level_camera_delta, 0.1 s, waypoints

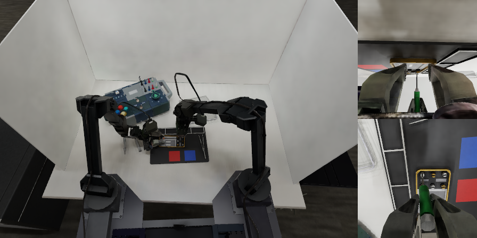R 15 873 502, 0 100 1, -6 1 -100, 13. L -87 943 490, 78 62 12, -13 -2 99, 34. Camera 961, 0 84 55, 100 0 0

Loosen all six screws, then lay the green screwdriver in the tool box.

R501501498499500500487 L496508496499500502501
